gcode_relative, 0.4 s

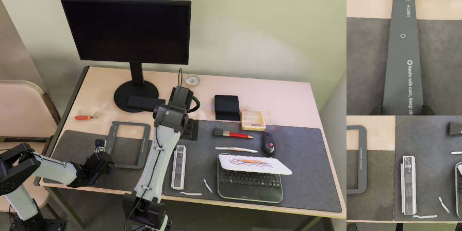R 272 -281 304, 47 -1 -89, -3 -100 -1, 92. L 305 39 26, 79 1 -61, -1 -100 -3, 37. Camera -288 -311 1076, 63 5 -77, 7 -100 0

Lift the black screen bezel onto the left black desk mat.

T2 G91 G1 X4.4 Y-4.8 Z-4.9 A-0.8 B-0.7 C0.0 S0.0
